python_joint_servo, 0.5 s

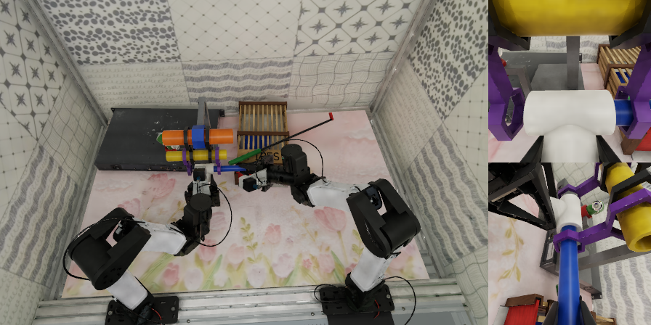R joints 28 99 50 29 -34 -72, 370 -4 152, 42 86 -29, 58 0 82, 19. L joints -43 94 27 55 -41 -7, 357 121 128, 98 -2 -19, -3 -100 -1, 41. Camera -138 5 928, 57 -1 -82, -5 -100 -2
right.servo_j([0.483, 1.722, 0.867, 0.504, -0.592, -1.249])
right.gripper.move(0.019)
left.servo_j([-0.757, 1.639, 0.469, 0.954, -0.722, -0.129])
left.gripper.move(0.041)

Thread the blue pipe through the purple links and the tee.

right.servo_j([0.495, 1.747, 0.890, 0.507, -0.578, -1.234])
right.gripper.move(0.000)
left.servo_j([-0.761, 1.640, 0.473, 0.951, -0.723, -0.130])
left.gripper.move(0.000)
